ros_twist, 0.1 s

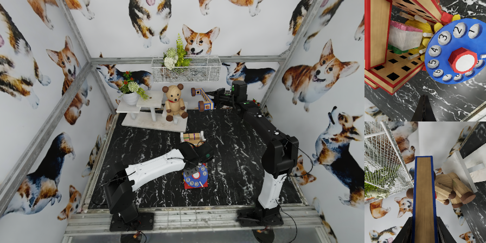R 530 -84 330, 62 74 -27, -36 -4 -93, 31. L 215 39 159, 39 3 -92, -85 -37 -37, 0. Camera -130 71 884, 65 -2 -76, -3 -100 0

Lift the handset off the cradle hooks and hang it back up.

right_twist: {linear: {x: 0.002, y: 0.001, z: -0.006}, angular: {x: -0.02, y: 0.01, z: -0.01}}
right_gripper: {position: 0.000}
left_twist: {linear: {x: 0.000, y: 0.000, z: 0.000}, angular: {x: 0.00, y: 0.00, z: 0.00}}
left_gripper: {position: 0.000}
